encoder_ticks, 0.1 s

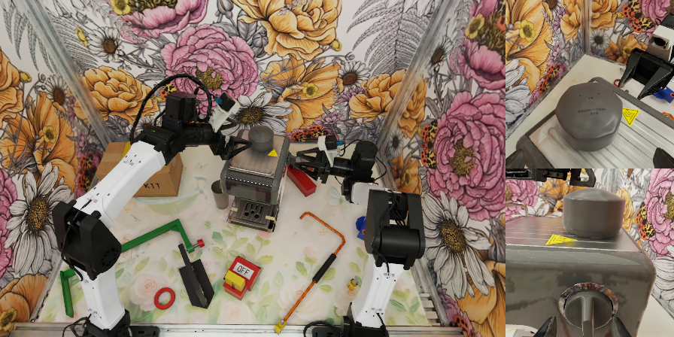R joints -6 113 66 47 -82 -1, 446 -187 237, 25 97 0, 97 -25 3, 41. L joints -24 111 110 -29 36 17, 450 -6 339, 41 -83 -38, -90 -44 1, 95. Camera -124 -52 883, 64 1 -77, 1 -100 -1
1981,3335,2799,2584,1114,2036,41,1779,3306,3302,1723,2460,2241,95

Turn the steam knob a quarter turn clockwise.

1993,3352,2802,2591,1132,2044,40,1779,3306,3302,1723,2460,2241,96
